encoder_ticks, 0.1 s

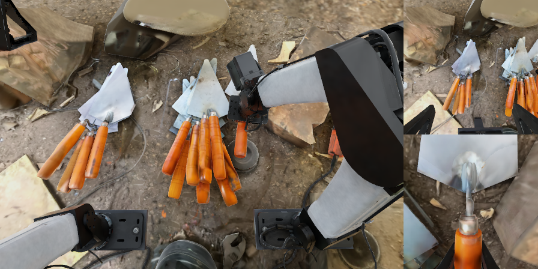R joints 21 113 47 -15 6 29, 303 -129 48, 19 -4 -98, -15 -99 1, 27. L joints 13 77 97 -85 7 11, 272 271 423, 44 -2 -90, 0 -100 2, 95. Camera 59 -4 667, 29 0 -96, -1 -100 0
2291,3329,2583,1881,2117,2379,27,2200,2924,3153,1084,2128,2176,95

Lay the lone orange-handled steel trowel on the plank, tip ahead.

2287,3313,2593,1854,2110,2377,0,2200,2924,3153,1084,2128,2176,95
